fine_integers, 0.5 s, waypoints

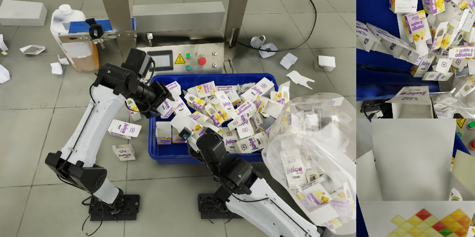R 210 -116 221, 80 19 -57, 55 -62 57, 67. L 287 9 306, 16 -55 -82, 48 -68 55, 69. Camera -87 -17 875, 49 -3 -87, -2 -100 2
20980,-11632,22147,22734,12299,13164,6743,28698,948,30640,24354,7009,-7,6905

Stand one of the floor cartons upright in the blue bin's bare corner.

22628,-10791,23304,22414,11690,14125,6582,29302,544,30516,24053,7077,-63,7026
